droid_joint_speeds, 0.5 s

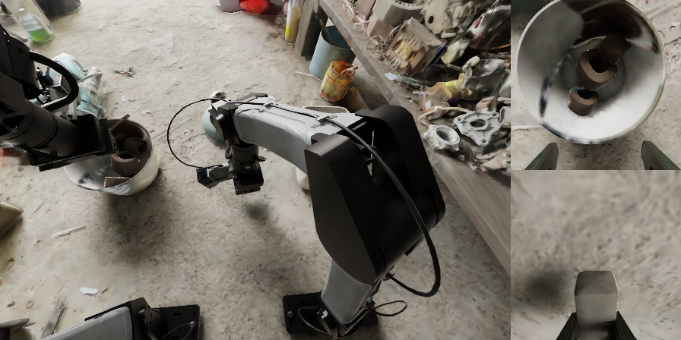R joints 29 112 80 -62 0 -69, 297 -28 51, -7 -3 -100, 99 13 -7, 27. L joints 16 84 78 -62 0 0, 320 278 197, 36 10 -93, 27 -96 0, 70. Camera 60 -10 557, 48 -8 -87, -8 -100 4

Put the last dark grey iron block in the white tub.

[0.00, 0.00, 0.01, 0.00, 0.00, -0.01, 1.00, 0.00, 0.00, 0.00, 0.00, 0.00, 0.00, 0.24]
